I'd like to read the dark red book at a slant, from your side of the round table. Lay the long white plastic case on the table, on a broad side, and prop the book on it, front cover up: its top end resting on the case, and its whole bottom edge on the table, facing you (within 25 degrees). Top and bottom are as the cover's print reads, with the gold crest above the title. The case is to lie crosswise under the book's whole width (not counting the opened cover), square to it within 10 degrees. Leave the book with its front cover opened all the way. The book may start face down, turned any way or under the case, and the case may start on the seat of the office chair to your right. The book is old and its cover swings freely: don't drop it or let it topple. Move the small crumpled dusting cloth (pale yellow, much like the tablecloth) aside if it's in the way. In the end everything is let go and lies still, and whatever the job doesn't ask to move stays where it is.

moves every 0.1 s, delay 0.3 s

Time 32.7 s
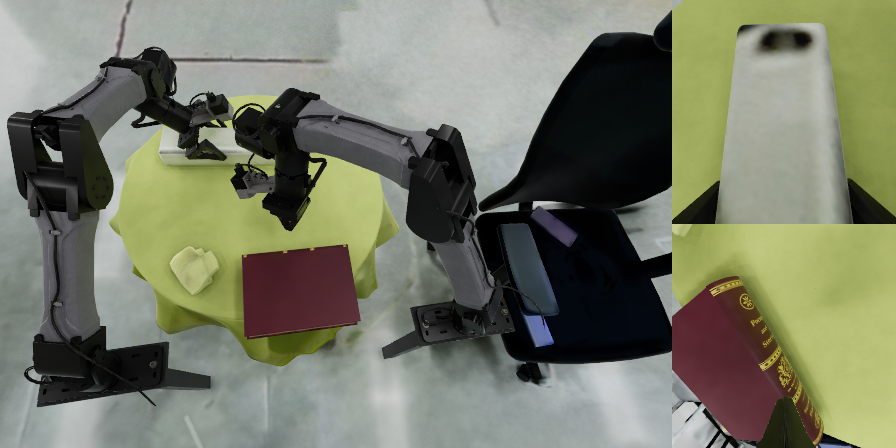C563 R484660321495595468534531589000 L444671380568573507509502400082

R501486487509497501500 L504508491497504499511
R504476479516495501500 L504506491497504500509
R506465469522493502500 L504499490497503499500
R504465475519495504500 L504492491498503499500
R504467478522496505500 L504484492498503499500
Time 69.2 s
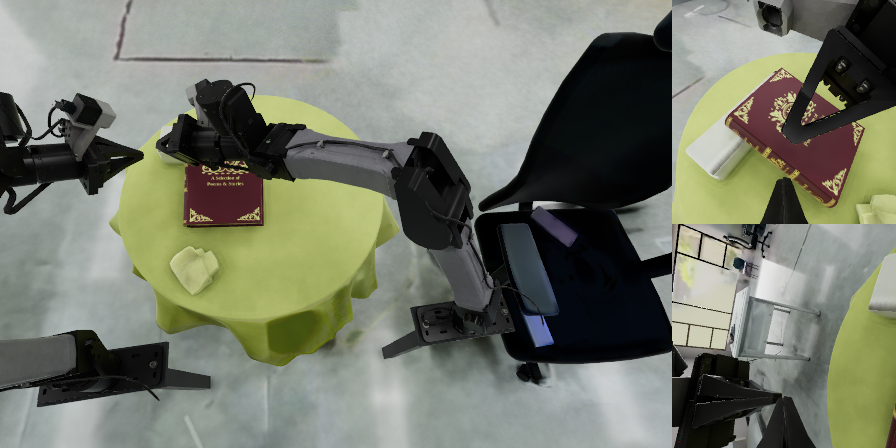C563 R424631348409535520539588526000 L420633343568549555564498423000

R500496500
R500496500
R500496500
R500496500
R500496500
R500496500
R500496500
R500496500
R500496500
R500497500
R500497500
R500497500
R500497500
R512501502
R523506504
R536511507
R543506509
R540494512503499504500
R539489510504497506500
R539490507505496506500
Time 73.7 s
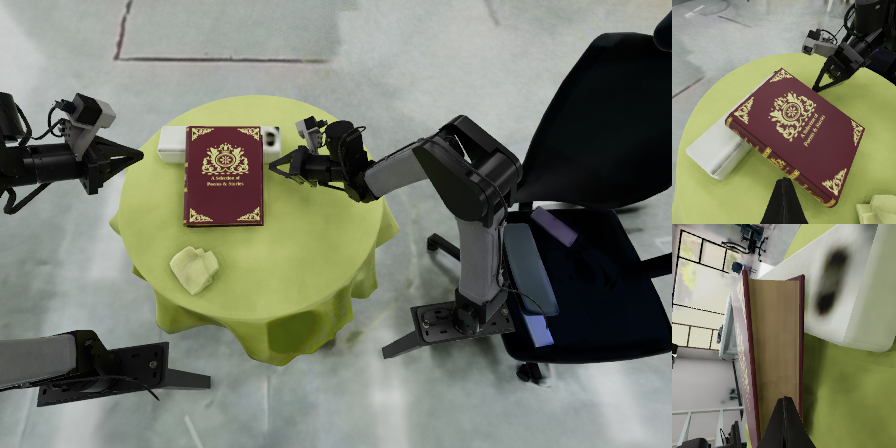C563 R470664363408533521537589526000 L420633343568549555564499423000

R491511498
R491511497
R495513498
R498514499497500498500
R499514499497500498500
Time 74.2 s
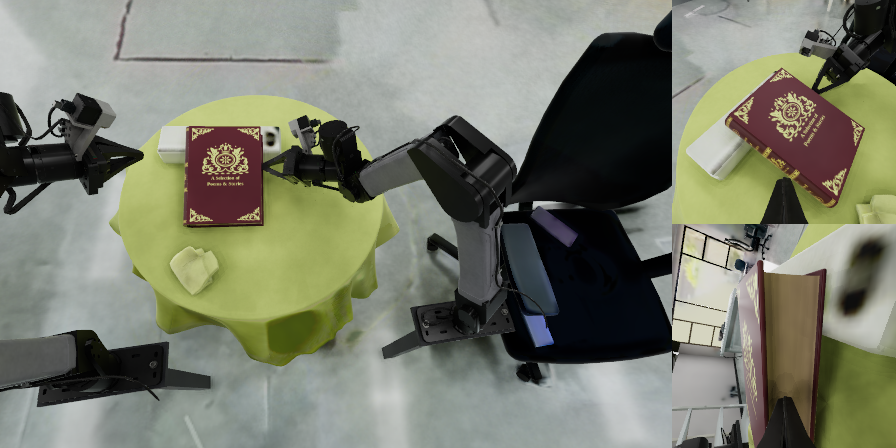C563 R466663362407531520536589528000 L420633343568549555564499423000

R499514499497500498500
R499514499497500498500
R499514499497500498500
R499513499498500498500
R500510497
R500504497
hold
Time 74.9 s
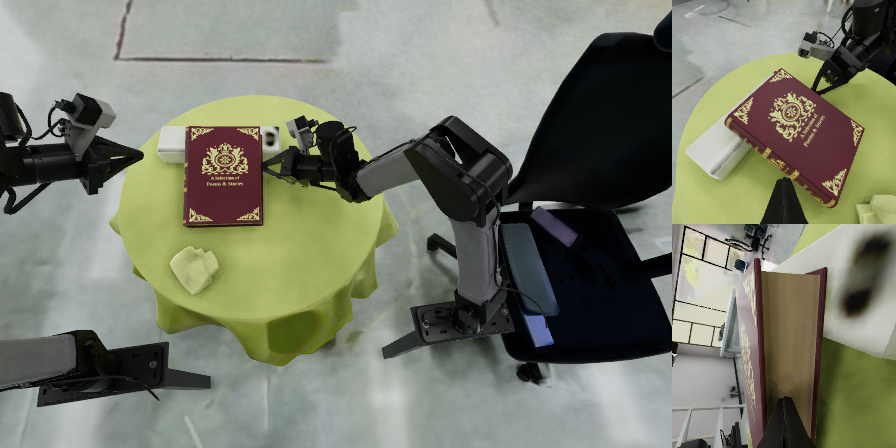C563 R465664362407532520537589527000 L420633343568549555564499423000

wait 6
R500495497
R499491496
R498487495
R497483494
R496478493
R495475492
R492470491
R490466490501498502500
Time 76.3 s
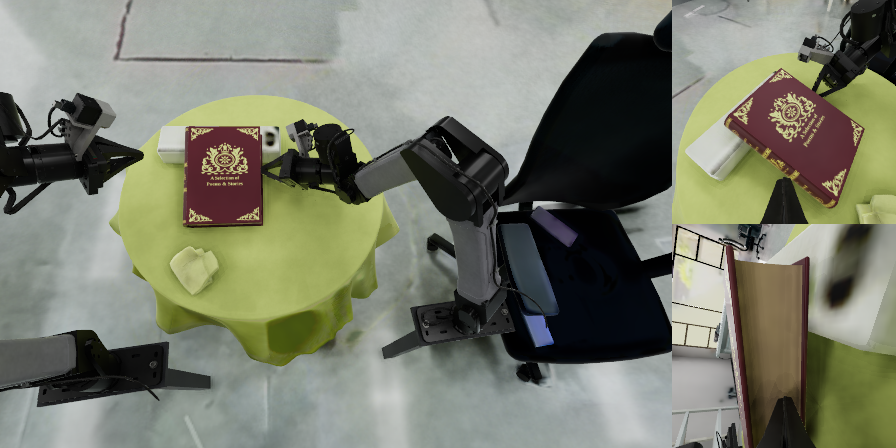C563 R465666362409535521539588525000 L420633343568549555564499423000

R487462490501497504500
R485457489502497505500
R485459491503496506500
R486459493504496507500
R488461496504496507500
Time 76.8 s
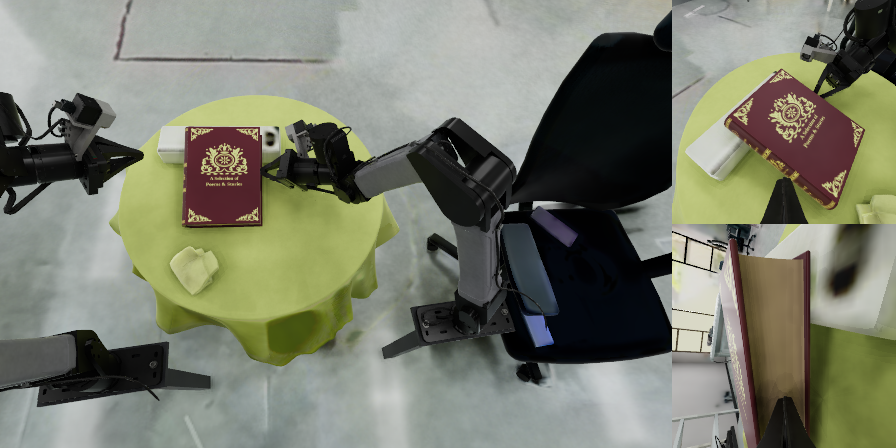C563 R465665361411540522544587522000 L420633343568549555564499423000

R489461496504496508500
R489461496505496508500
R489461496505496508500
R489464497505496508500
R491471499505496507500
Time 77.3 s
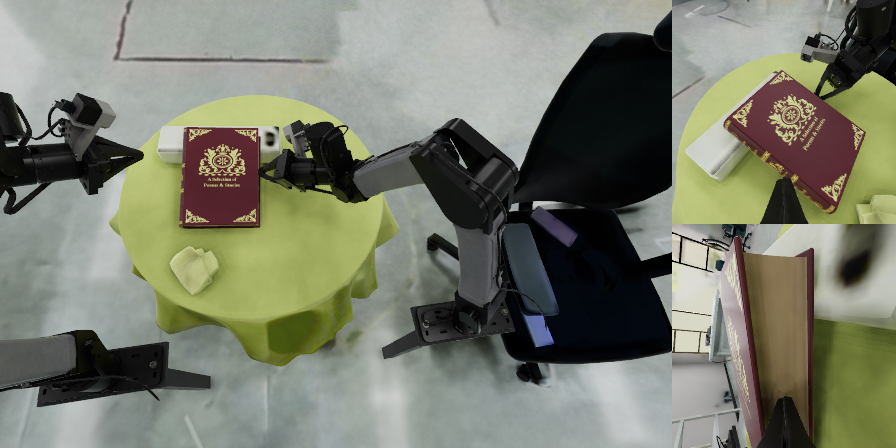C563 R464665359412541522545587520000 L420633343568549555564499423000

R496484501503498504500
R504504504
R507517505498502497500
R508518505498503496500
R507517504498502496500
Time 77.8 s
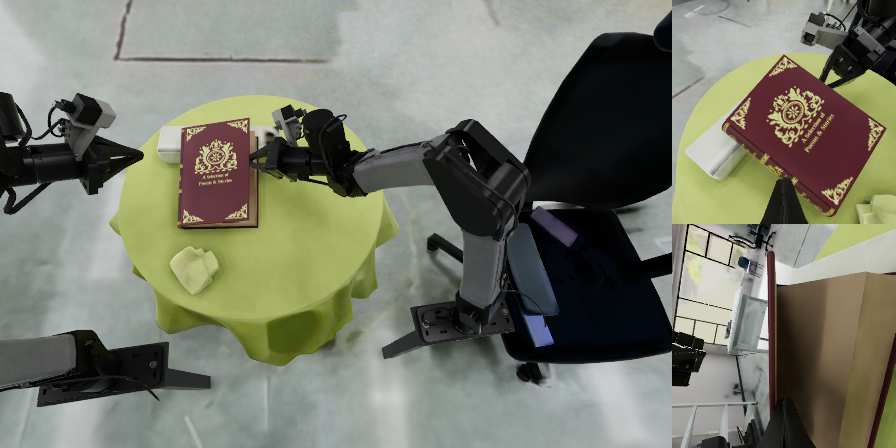C563 R459651357407531518535589528000 L420633343568549555564499423000

R506517503498502496500
R506517503498502496500
R505516503498502497500
R504514502498501497500
R502511501
R501509501
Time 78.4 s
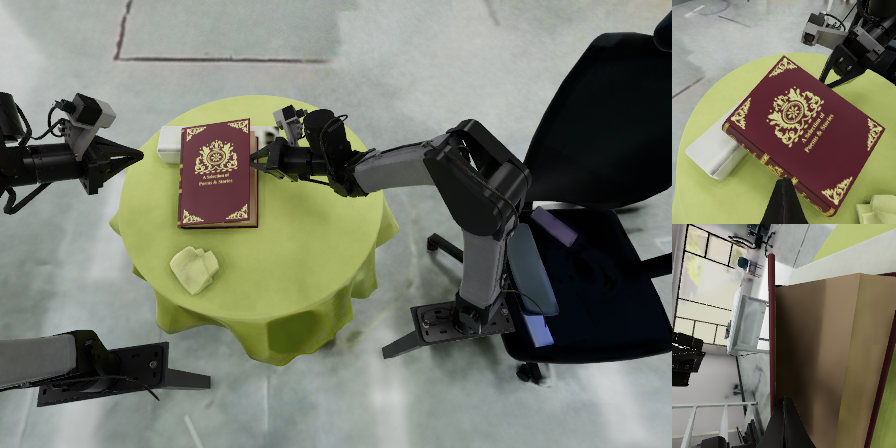C563 R460651357407531519536589528000 L420633343568549555564499423000

R500507500
R500505500
R500503499
hold
hold
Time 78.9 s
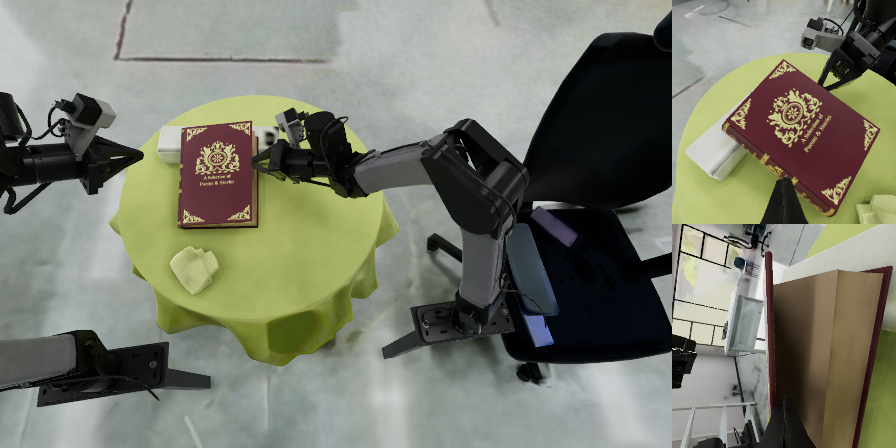C563 R461654358408533519537589526000 L420633343568549555564499423000

R491498496 L492502498
R483496493 L485504495
R480488492 L487504495
R476478489 L491504495
R473462487 L498504496
R473453487 L499503497
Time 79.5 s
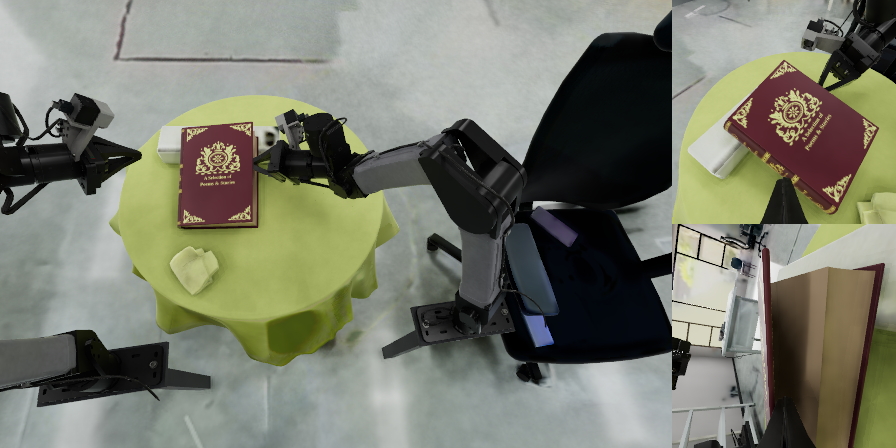C563 R460656358408535520539588526000 L419633343567549556564499423000

R478455490 L499503498
R476450490500501503500 L498503498
R474446489500502504500 L498503499
R475445490500502505500 L499503500
R470446488500501505500 L500503500
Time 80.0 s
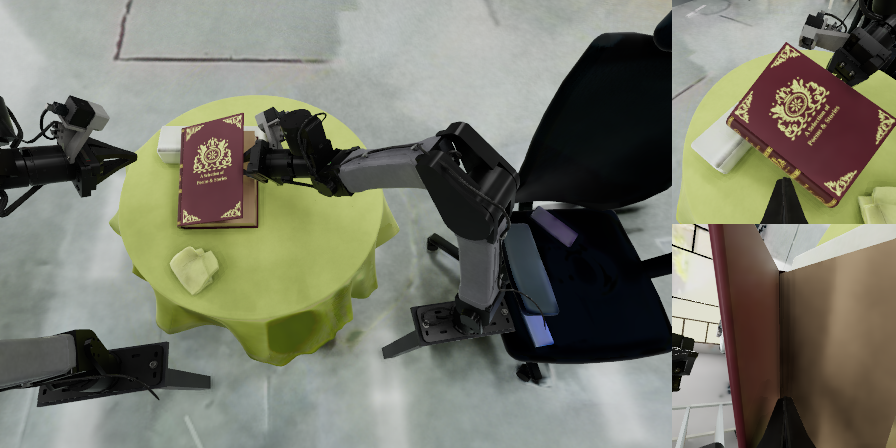C563 R451651353409537518541587527000 L418633342567549556564500423000

R467451489500502504500 L500503500
R470457491500502503500 L500502500
R467468492499501503500
R469486493497501500500
R470497495496502498500
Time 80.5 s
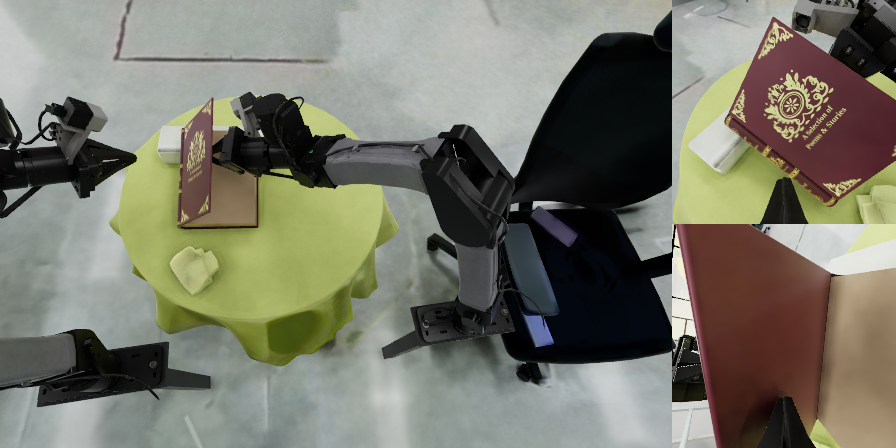C563 R441637350408535519539588529000 L417634341568548555563499423000

R476499495496502498500
R479495494496502499500
R482492496497502500500
R483491497
R485493497
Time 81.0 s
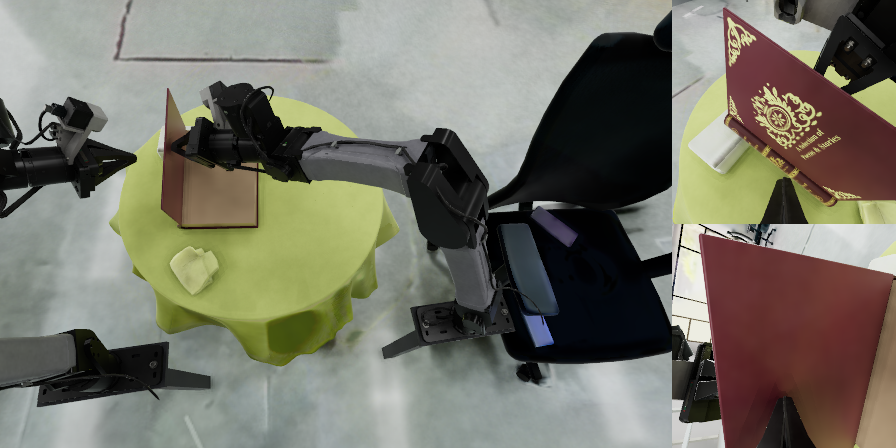C563 R430632349408534519538588529000 L417634341568548555563499423000

R486494496
R486494495
R486493495
R486492495
R490492496
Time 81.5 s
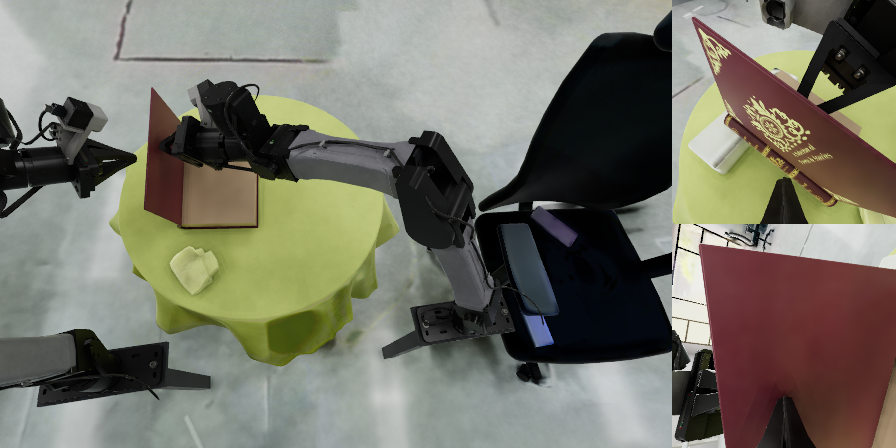C563 R425632349408535519539588528000 L417634341568548555563499423000

R493493496
R495493496
R495493496
R495492496
R495492496
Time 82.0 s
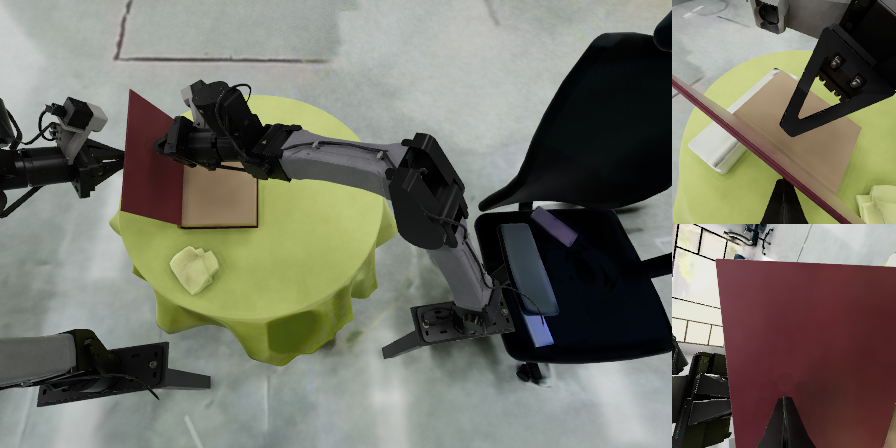C563 R422632348408535519539587528000 L417634341568548555563499423000

R495493496
R497496497
hold
hold
hold
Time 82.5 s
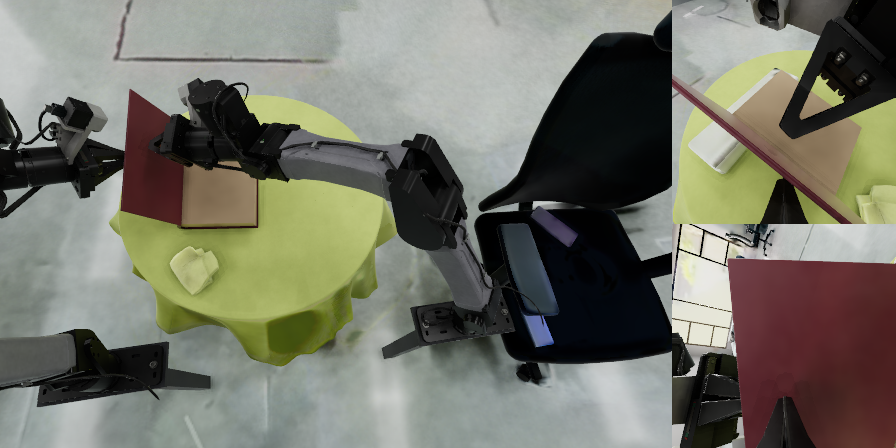C563 R421630347408534519538588527000 L417634341568548555563499423000

hold
hold
hold
hold
hold
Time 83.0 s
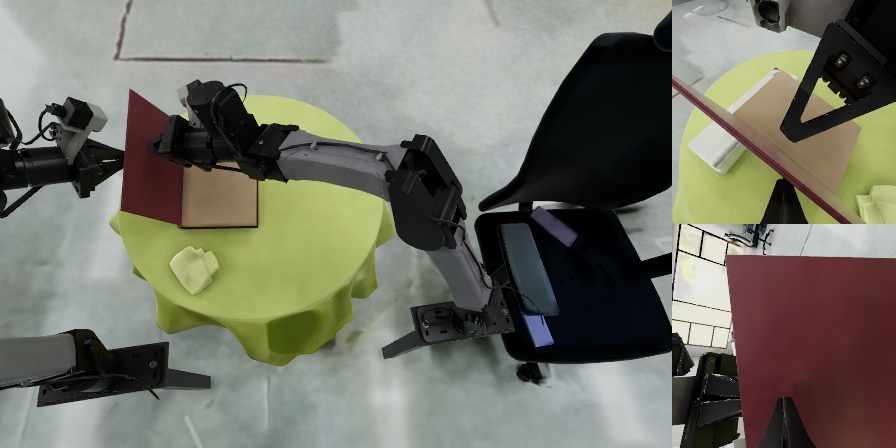C563 R421631347408535519539588526000 L417634341568548555563499423000

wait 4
R514496502 L489506501
R529494503 L479512502
R542491502 L470519503
R550473504502499504500 L470519503
R544452505505498509500 L477513502503503500500
R542443502507497511500 L481514502504504500500
R541448498507496511500 L483518503504504500500
R539460495506496509500 L485518504503504499500
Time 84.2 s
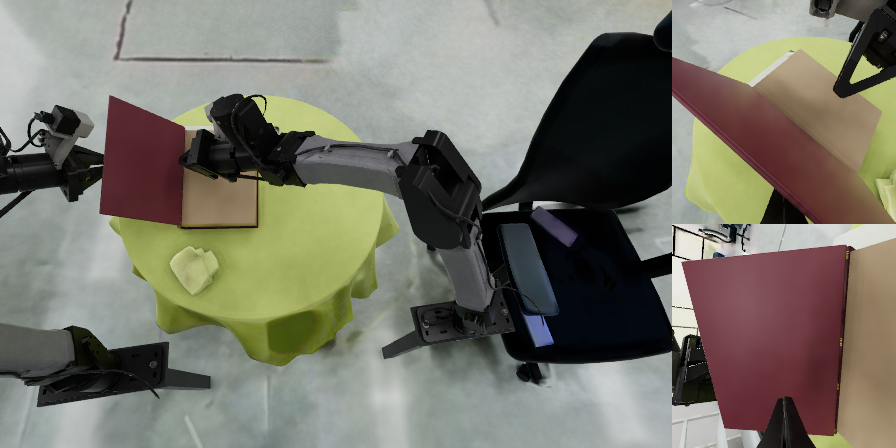C563 R433640348413544520548585520000 L406642343565550556566497425000

R541466497505496507500 L487523506503504499500
R543467497505496507500 L489524508504504499500
R541467497505496507500 L490522508505503499500
R539466496506495507500 L492525511505503500500
R536467494506495507500 L494528513506503500500
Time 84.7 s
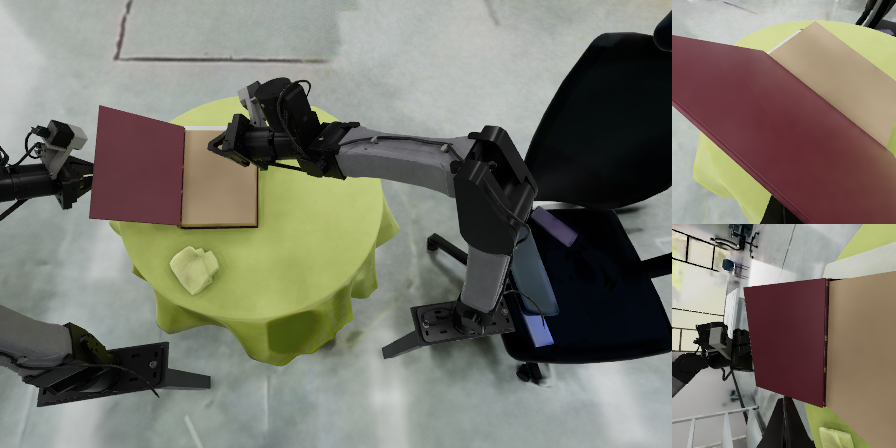C563 R448632350411541521545587521000 L399653345566551555566496425000

R529472492505495506500 L497525512505503500500
R520477491505495505500 L499526512505502500500
R511481490504495504500 L502525512505502500500
R507485490504495504500 L492518507504502499500
R507486491504496503500 L483511501502501498500
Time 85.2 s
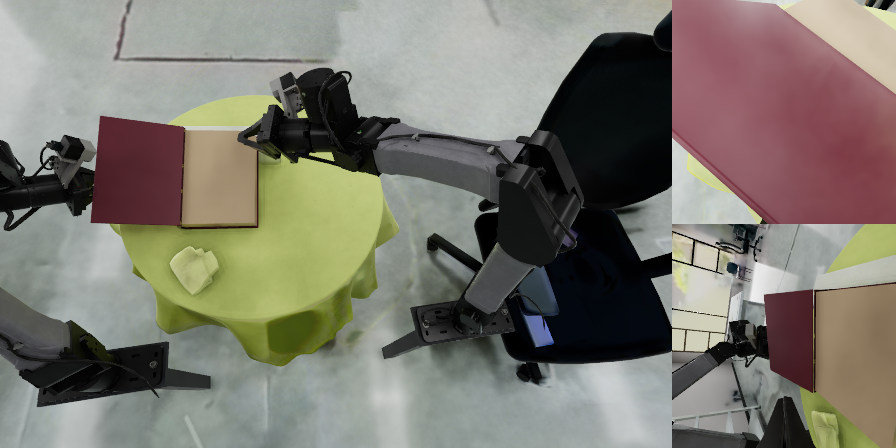C563 R461626352410538522542588521000 L395666348567551555565496424000

R508486491504496503500 L475501498502502498500
R508486492503497503500 L469493497502502498500
R506486493503497504500 L475488494501503497500
R504487497503498503500 L484487490499503495500
R501493499502499502500 L493479488497503494500
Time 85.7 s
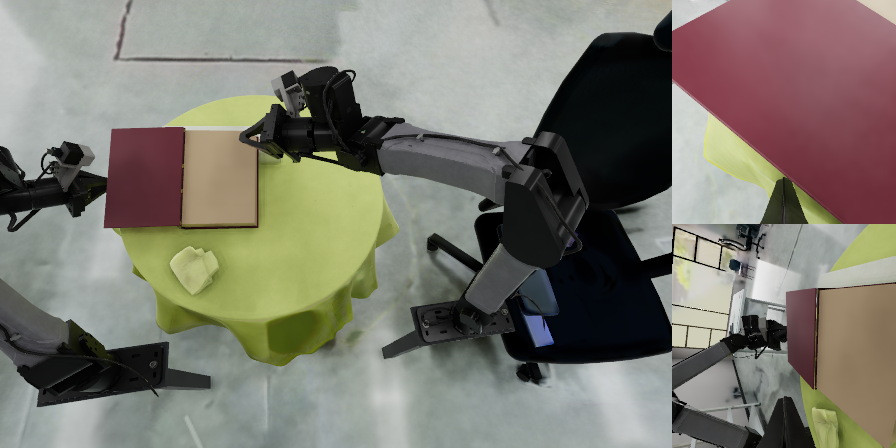C563 R462626351409537520541588523000 L387672352565550557565502424000

R500497500 L495472489497503494500
L495466491497503494500
L496465491497502494500
L498469490496502493500
L502477489496501492500
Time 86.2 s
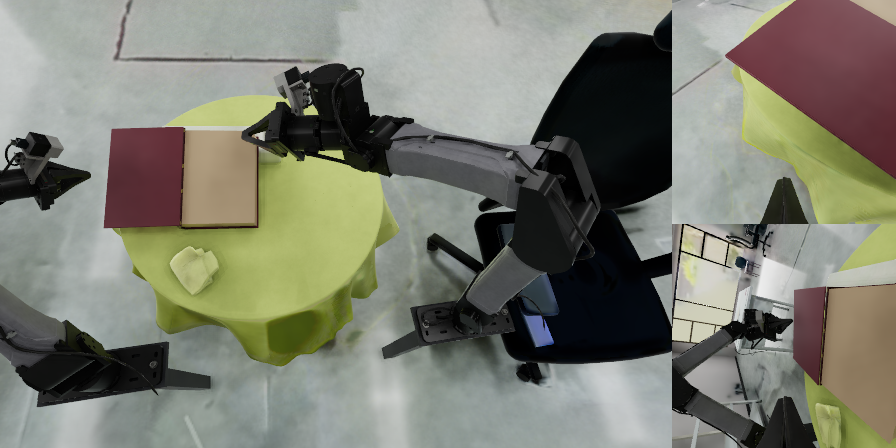C563 R463622350408535519539588526000 L376665352564551558564505424000

L503479490496501493500
L504482490496501493500
L503482492497501494500
L503484493497501494500
L503486493497501494500
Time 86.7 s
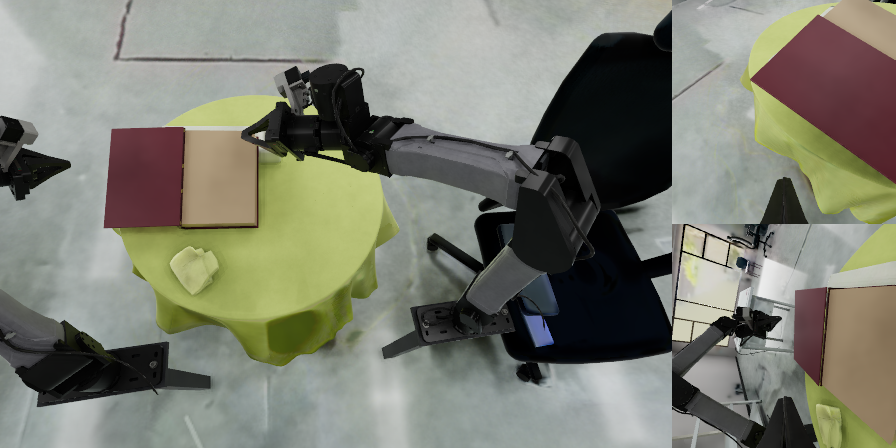C563 R463622350408534519538589527000 L372656351565550557564505423000

L503487494497501494500
L502488494497500494500
L502490494497500494500
L504493494497500494500
L505495494497500494500
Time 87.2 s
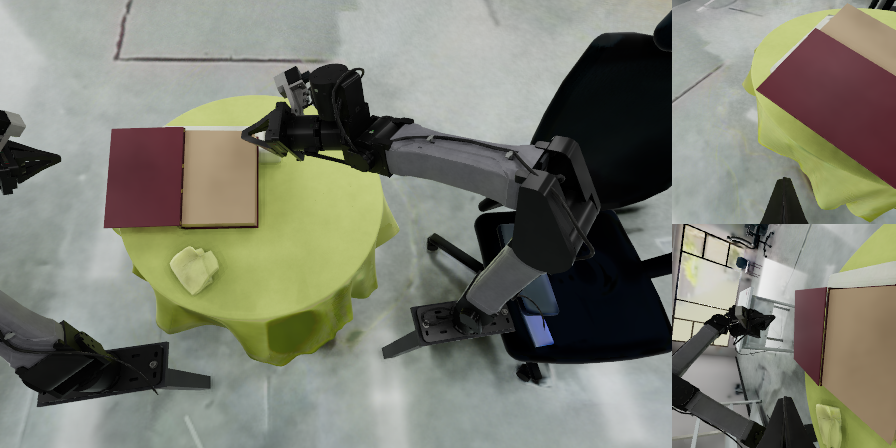C563 R463622350408534519538589527000 L371651351565550557563505423000

L505497495497500494500
L505497495498501494500
L505497495498501494500
L505497496498500495500
L505497496498500495500
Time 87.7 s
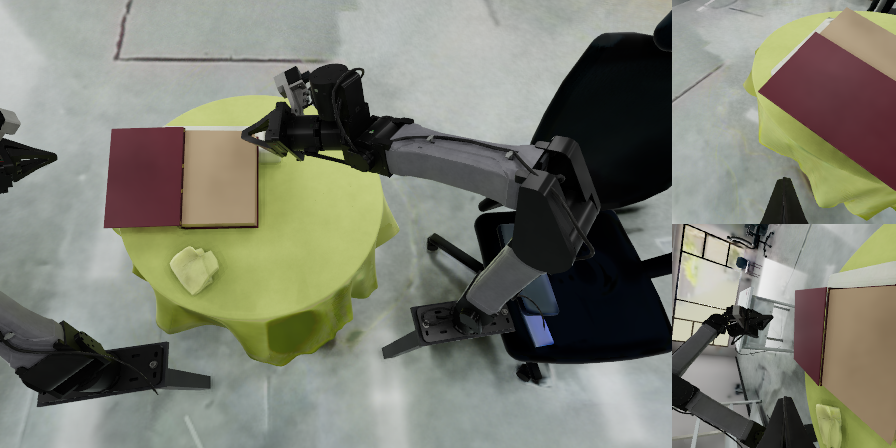C563 R463622350408534519538589527000 L371650350565550556564504423000

L504497497498500496500
L503497498499500497500
hold
hold
hold
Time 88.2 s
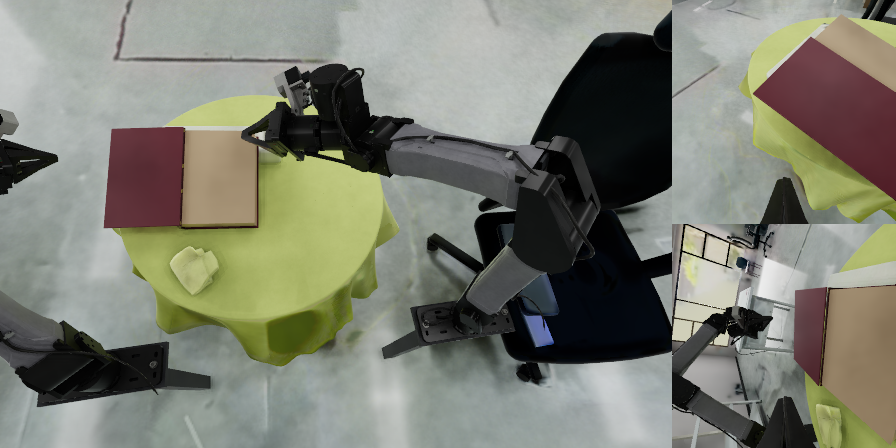C563 R463622350408534519538589527000 L372649349568549555563500423000

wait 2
R500500500500500500540 L499501501500500501540
R500500500500500500540 L499501500500500501540
R500500500500500500540 L499501500500500501540
R500500500500500500540 L499501500500500501540
R499500500500500500540 L499501500500500501540
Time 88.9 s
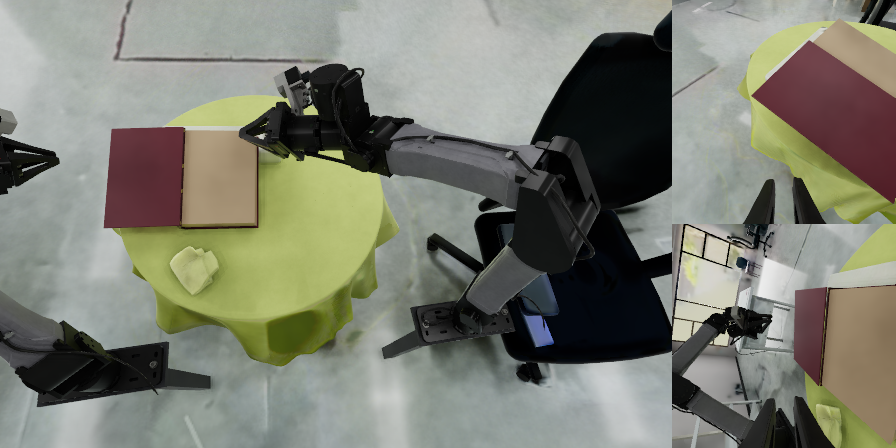C563 R463622350408534519538589527027 L372649349568548555563499423027

R500500500500500500525 L499501500500500501526
R500500500500500500510 L499501500500500501510
hold
hold
hold
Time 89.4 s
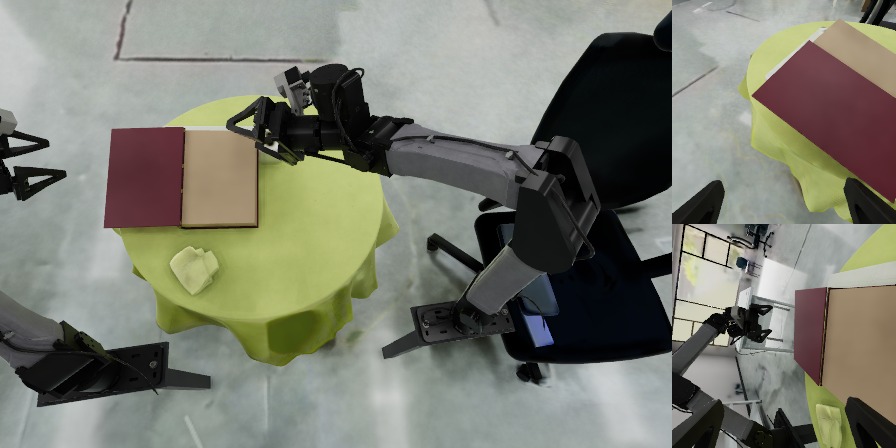C563 R463622350408534519538589527090 L372649349568548555563499423090

hold
hold
hold
hold
hold
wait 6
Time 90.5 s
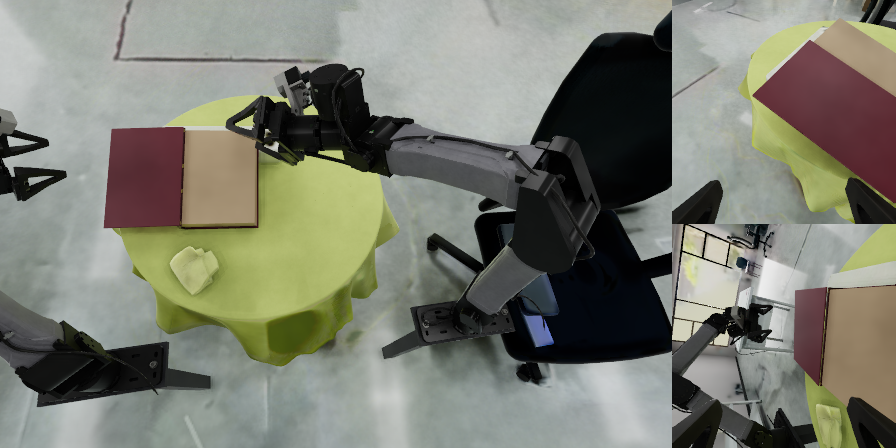C563 R463622350408534519538589527091 L372649349568548555563500423092

hold
hold
hold
hold
hold
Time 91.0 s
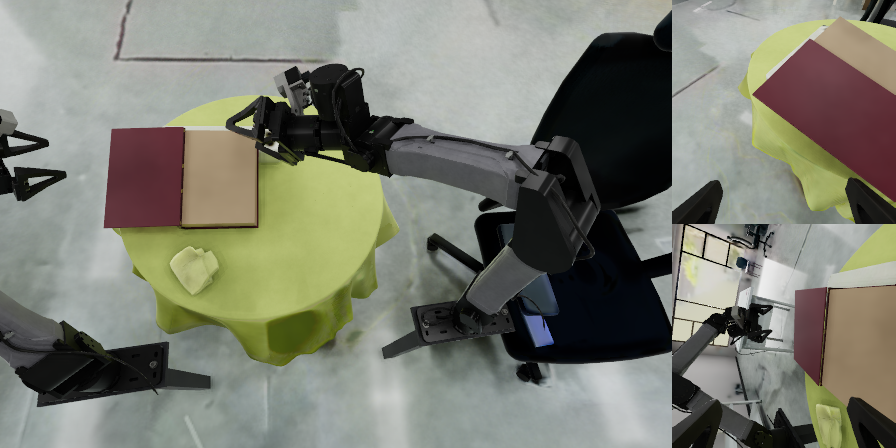C563 R463622350408534519538589527091 L372649349568548555563500423092

done
